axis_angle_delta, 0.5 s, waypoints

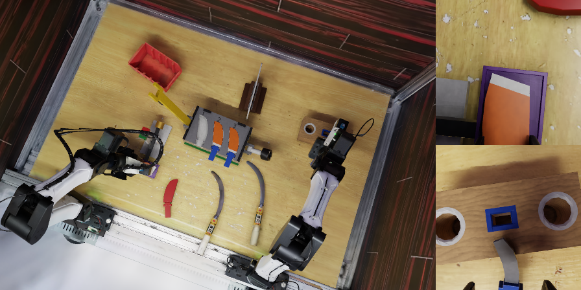R 459 -380 103, 51 -2 -86, -9 -100 -2, 48. L 205 186 32, 20 -49 -85, -98 -8 -18, 31. Camera 69 -144 1469, 20 7 -98, 33 -94 0

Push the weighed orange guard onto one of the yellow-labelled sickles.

right position: -3.4 0.2 -1.5; rotation: 0.05 0.99 -0.14 15.4; gripper: 5.0
left position: 0.1 -0.1 1.6; gripper: 0.0
